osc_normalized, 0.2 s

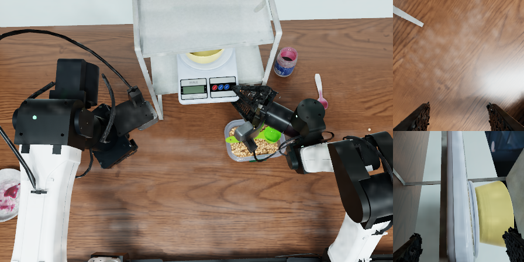R 407 -35 175, 53 85 0, 0 0 100, 59. L 256 198 279, 21 -22 -95, -84 -55 -6, 43. Camera 33 40 911, 36 3 -93, -1 -100 -3

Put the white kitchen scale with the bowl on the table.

[0.034, 0.050, -0.002, 0.000, 0.000, 0.000, -0.33, 0.000, 0.000, 0.000, 0.000, 0.000, 0.000, 0.02]
